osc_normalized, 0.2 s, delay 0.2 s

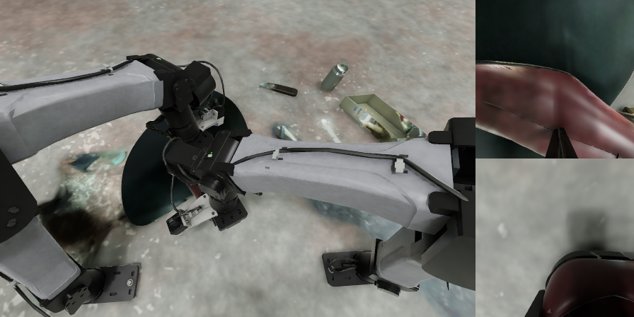R 130 24 55, -18 10 -98, 89 45 -12, 19. L 299 83 66, -6 -10 -99, -66 -74 12, 0. Camera 44 -1 542, 44 -4 -90, -6 -100 2

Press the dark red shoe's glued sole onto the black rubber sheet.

[-0.002, 0.001, -0.006, 0.000, 0.000, 0.000, 1.00, -0.050, 0.023, -0.084, 0.044, 0.062, -0.013, 1.00]
